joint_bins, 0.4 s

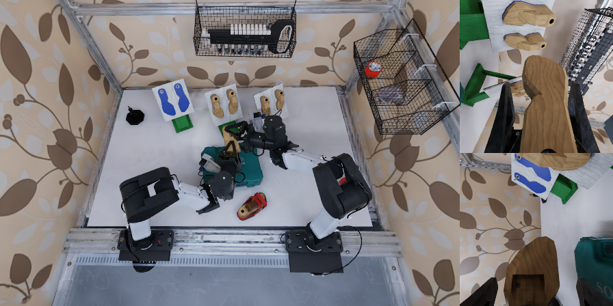R joints 27 97 49 29 -40 72, 356 -7 184, 36 90 -26, -2 -27 -96, 77. L joints -66 108 41 68 -58 -104, 304 -14 191, 99 -14 0, 3 26 97, 34. Camera -122 -27 947, 47 3 -88, 1 -100 -2

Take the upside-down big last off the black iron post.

130 132 130 132 130 130 210 128 128 128 128 128 128 0
